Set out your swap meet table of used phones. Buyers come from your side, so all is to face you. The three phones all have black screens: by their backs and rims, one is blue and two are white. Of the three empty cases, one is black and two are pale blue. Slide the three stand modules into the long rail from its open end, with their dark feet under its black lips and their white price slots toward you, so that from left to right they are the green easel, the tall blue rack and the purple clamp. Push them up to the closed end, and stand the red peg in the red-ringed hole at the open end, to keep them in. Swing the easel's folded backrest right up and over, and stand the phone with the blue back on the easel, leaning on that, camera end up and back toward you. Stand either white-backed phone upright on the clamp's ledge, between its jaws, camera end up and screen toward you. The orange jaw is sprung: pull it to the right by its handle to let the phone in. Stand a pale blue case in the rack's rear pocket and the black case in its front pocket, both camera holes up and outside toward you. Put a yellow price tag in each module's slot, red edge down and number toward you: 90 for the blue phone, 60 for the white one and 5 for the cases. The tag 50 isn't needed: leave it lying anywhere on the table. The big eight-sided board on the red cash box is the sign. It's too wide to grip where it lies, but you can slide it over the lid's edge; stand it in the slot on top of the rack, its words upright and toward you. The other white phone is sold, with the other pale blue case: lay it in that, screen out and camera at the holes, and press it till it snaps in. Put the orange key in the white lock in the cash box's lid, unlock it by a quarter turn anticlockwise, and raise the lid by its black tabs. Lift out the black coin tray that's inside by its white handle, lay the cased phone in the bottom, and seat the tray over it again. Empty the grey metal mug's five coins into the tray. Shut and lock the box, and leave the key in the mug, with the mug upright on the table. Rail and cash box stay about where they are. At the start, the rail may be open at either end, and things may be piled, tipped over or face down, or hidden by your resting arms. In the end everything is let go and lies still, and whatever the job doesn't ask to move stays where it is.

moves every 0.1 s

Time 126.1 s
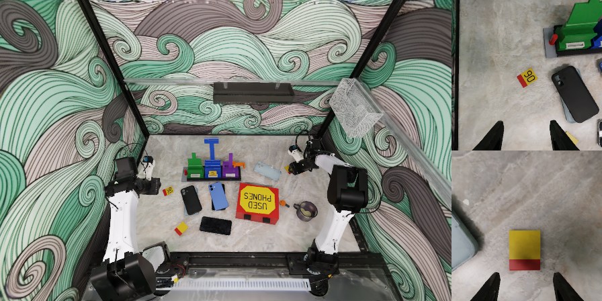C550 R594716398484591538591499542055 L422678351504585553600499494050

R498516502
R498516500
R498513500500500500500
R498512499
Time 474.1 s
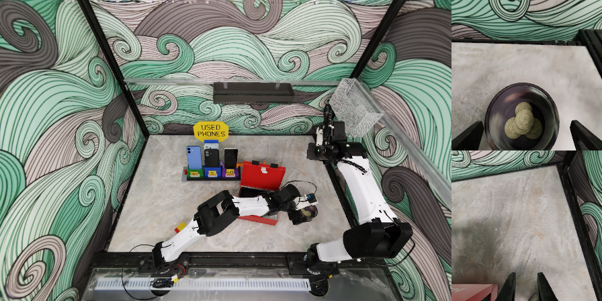C550 R594657380511579561598500482023 L593707335586550502502499400091

L501494500501517501500
L504490503502512499500
L504490500501508499500
L503490497501506499500
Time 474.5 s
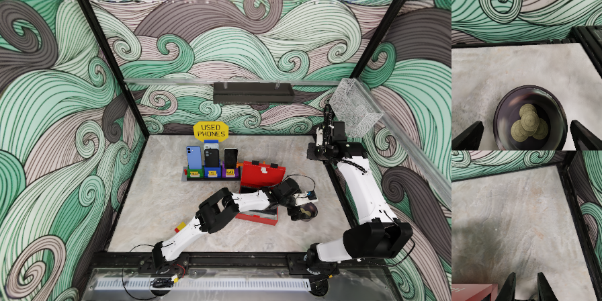C550 R594657380511579561598500482023 L594706337586551495494500400091

L501492496500505499500
L501493497500505500500
L501493497500504499500
L501492498500504499500
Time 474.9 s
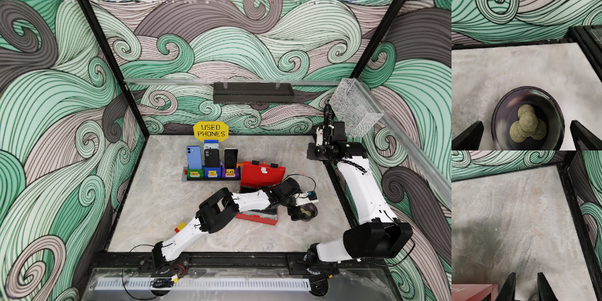C550 R594657380511579561598500482023 L594706336586551493492500400091

L501494499500503499500
L501494500
L501496500
hold
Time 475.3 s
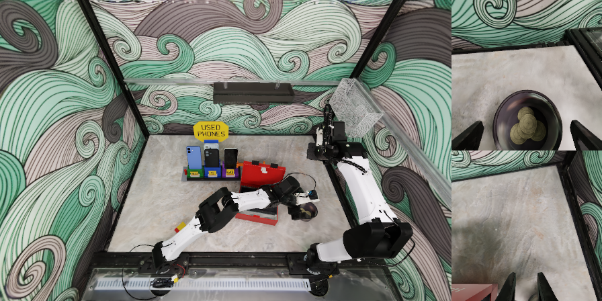C550 R594657380511579561598500482023 L594704336586550491490500401091

hold
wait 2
L504510499
L507519498501500499500
L507519498
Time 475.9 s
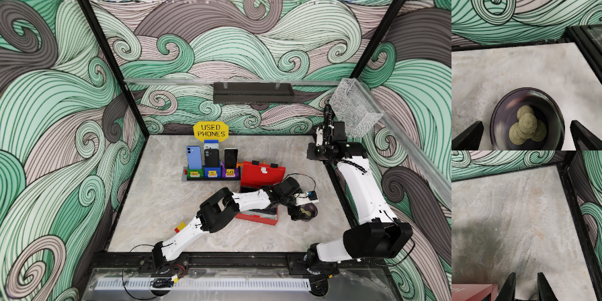C550 R594657380511579561598500482023 L595708336586551491489500401091

L507519499
L507512500
L508507501502499497500
L508506500502499497500
